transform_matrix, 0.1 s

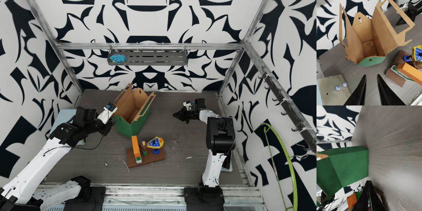R 446 -174 103, 30 82 -49, -18 -45 -87, 0. L 291 171 266, 64 -35 -69, -59 -79 -15, 27. Camera -114 -63 914, 62 0 -78, 1 -100 1
right matrix: 0.935 -0.181 0.304 0.446 -0.354 -0.451 0.819 -0.174 -0.011 -0.874 -0.486 0.103; gripper: 0.000
left matrix: 0.492 -0.594 0.636 0.291 -0.506 -0.790 -0.346 0.171 0.708 -0.151 -0.689 0.266; gripper: 0.027

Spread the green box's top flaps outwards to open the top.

right matrix: 0.935 -0.183 0.304 0.446 -0.354 -0.450 0.820 -0.174 -0.013 -0.874 -0.486 0.103
left matrix: 0.489 -0.481 0.727 0.319 -0.406 -0.864 -0.298 0.187 0.771 -0.150 -0.618 0.273; gripper: 0.028
